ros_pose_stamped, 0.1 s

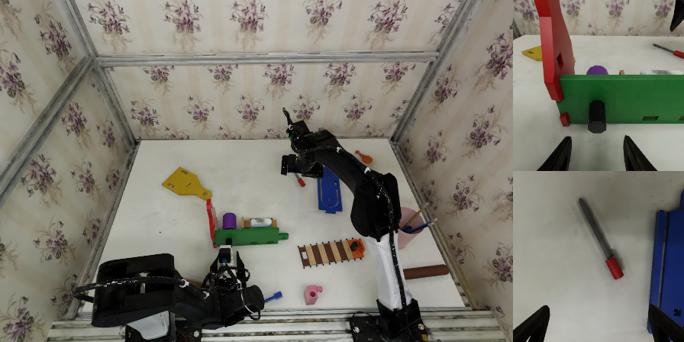R 487 -109 96, 33 2 -94, -10 -99 -6, 94. L 199 136 56, 97 3 -25, 4 -100 1, 49. Camera -149 59 875, 64 -2 -77, -2 -100 0
right_pose: {position: {x: 0.4870, y: -0.1090, z: 0.0961}, orientation: {x: -0.985, y: 0.055, z: -0.165, w: 0.020}}
right_gripper: {position: 0.0938}
left_pose: {position: {x: 0.1992, y: 0.1356, z: 0.0556}, orientation: {x: -0.791, y: -0.018, z: -0.612, w: 0.005}}
left_gripper: {position: 0.0493}

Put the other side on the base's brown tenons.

right_pose: {position: {x: 0.4990, y: -0.1426, z: 0.0851}, orientation: {x: -0.987, y: 0.047, z: -0.151, w: 0.007}}
right_gripper: {position: 0.0942}
left_pose: {position: {x: 0.1994, y: 0.1354, z: 0.0545}, orientation: {x: -0.792, y: -0.017, z: -0.611, w: 0.007}}
left_gripper: {position: 0.0500}
